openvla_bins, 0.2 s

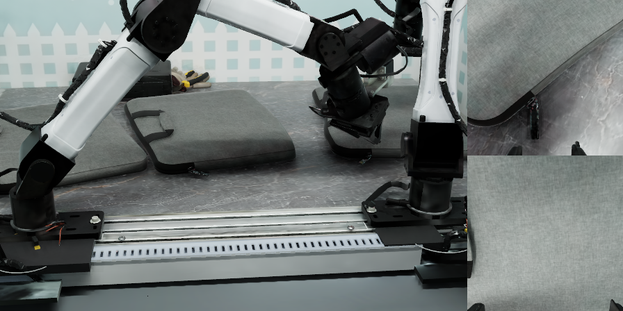R 340 -152 1306, -1 87 49, 99 6 -8, 78. L 239 -37 1148, 40 54 74, 74 29 -61, 33. Camera 502, 0 -91 -40

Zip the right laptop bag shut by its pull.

128 128 128 128 128 128 216 128 128 128 129 128 128 94
